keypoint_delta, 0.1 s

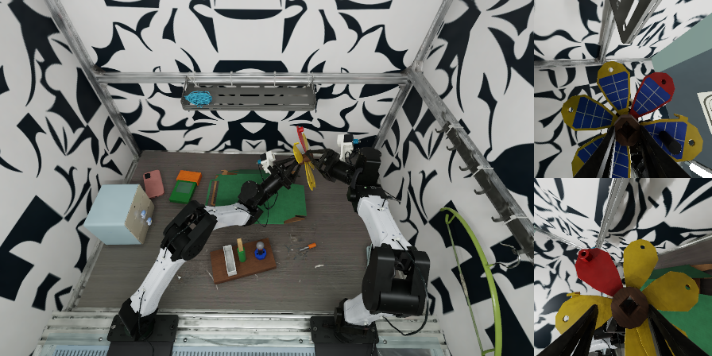R 152 595 553, -73 16 66, 43 86 26, 62. L 107 624 563, 73 -49 48, -42 -87 -26, 34. Camera 914, 1 78 62, 100 -1 0

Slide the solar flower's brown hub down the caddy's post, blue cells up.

R503501497502503500497495499 L497497500514526505486467488
